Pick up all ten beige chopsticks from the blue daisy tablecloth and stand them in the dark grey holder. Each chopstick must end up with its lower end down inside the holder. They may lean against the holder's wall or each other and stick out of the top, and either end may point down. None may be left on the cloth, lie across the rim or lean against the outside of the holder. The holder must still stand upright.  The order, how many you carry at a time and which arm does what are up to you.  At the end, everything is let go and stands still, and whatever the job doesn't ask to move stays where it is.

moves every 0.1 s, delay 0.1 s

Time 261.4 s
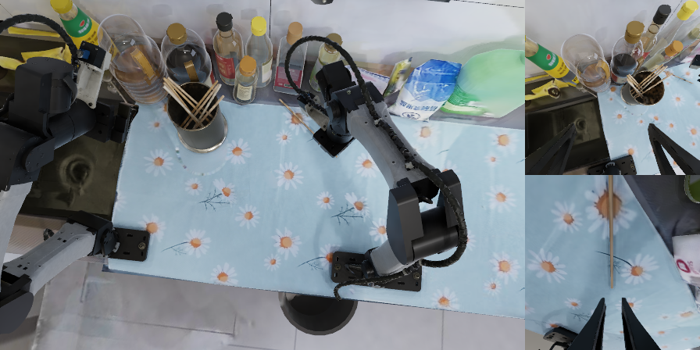C579 R547743312502600497573500568023 L435685321525577559594496466093

hold
hold
hold
hold
R500511499
R500522499
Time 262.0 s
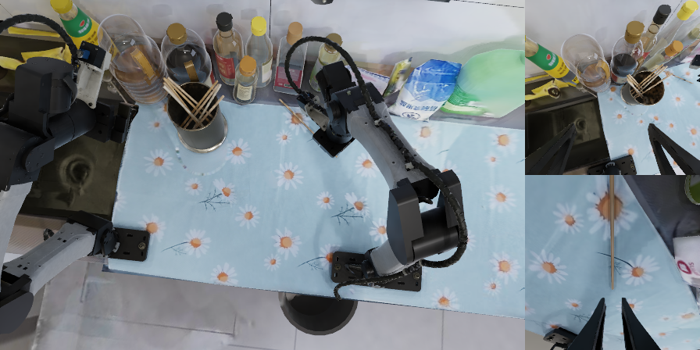C579 R547744312501600497573501568023 L435685321525577559594496466093

R501528499
R500528502
R499524504
R499521504
R499517503
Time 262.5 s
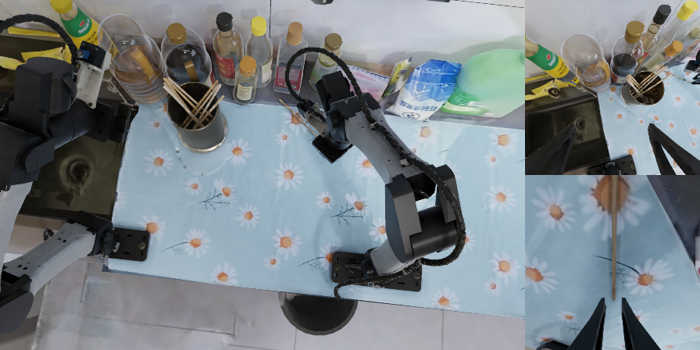C579 R547751311501600498573500568023 L435685321525577559594496466093

R499515502
R500516501
R500517500
R501515499497500499495
R501512499498501499495
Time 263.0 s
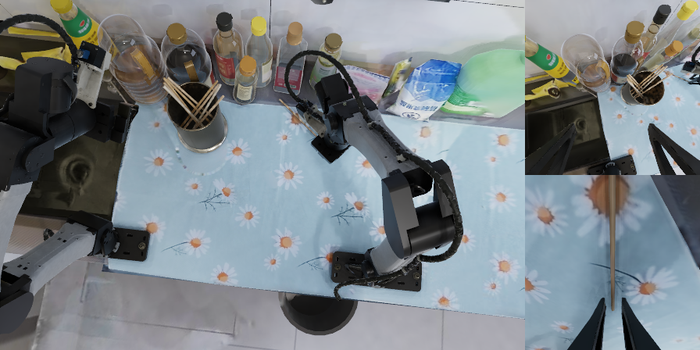C579 R547754312501600500573500568022 L435685321525577559594496466093

R501510499498500499490
R501509498498500498490
R501509498497500498492
R501509498497500498495
R501508498498501499495
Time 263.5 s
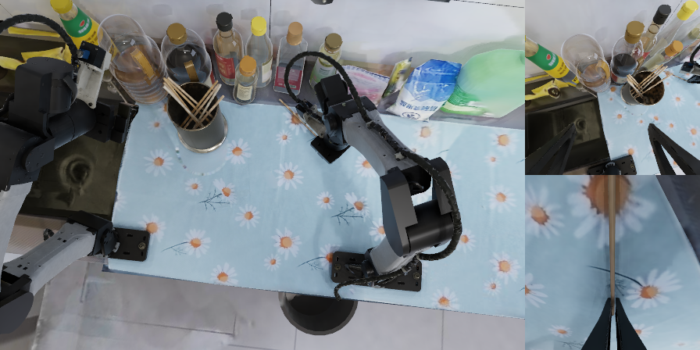C579 R547755312500600499573500568006 L435685321525577559594496466093

R501506499498501499495
R502501498
R503496497
R507494491499496498500
R511491483499492498505
R518490469499485498500
R524489459499479498500
